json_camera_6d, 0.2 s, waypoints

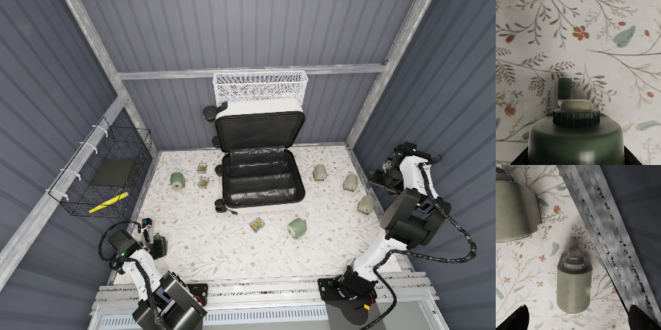R 554 103 860, 10 52 85, 90 32 -30, 79. L -366 323 815, -8 17 98, 98 -16 11, 63. Camera 873, -2 -65 -76
{"right": {"position": [0.554, 0.103, 0.860], "rotation": [0.426, -0.795, 0.432, 0.899, 0.320, -0.298], "gripper": 0.079}, "left": {"position": [-0.366, 0.323, 0.815], "rotation": [-0.173, -0.973, 0.156, 0.982, -0.157, 0.107], "gripper": 0.063}}

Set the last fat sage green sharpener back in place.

{"right": {"position": [0.550, 0.121, 0.862], "rotation": [0.432, -0.754, 0.495, 0.899, 0.320, -0.297], "gripper": 0.079}, "left": {"position": [-0.366, 0.323, 0.815], "rotation": [-0.173, -0.973, 0.156, 0.982, -0.157, 0.107], "gripper": 0.052}}
